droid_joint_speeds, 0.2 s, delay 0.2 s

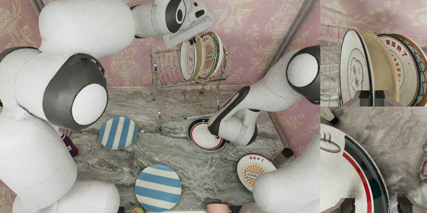R joints -13 23 23 -158 30 183 42, 368 -253 22, 5 14 -99, -34 -93 -14, 48. L joints -1 9 -31 -100 -16 131 15, 570 -64 455, 20 -45 -87, 9 -88 47, 6. Camera -122 68 871, 64 0 -77, 0 -100 -1

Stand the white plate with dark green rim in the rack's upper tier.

[0.01, 0.00, 0.00, 0.01, 0.00, -0.01, 0.00, 0.36, 0.00, 0.00, 0.00, 0.00, 0.00, 0.00, 0.00, 1.00]
